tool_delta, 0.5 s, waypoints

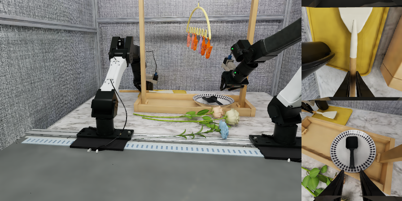R 341 218 927, -20 70 69, 97 5 23, 37. L -56 302 1250, 17 94 29, -1 29 -96, 13. Camera 344, 0 28 96, 100 1 0

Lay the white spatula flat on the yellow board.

R500500500 L493503514499498501487
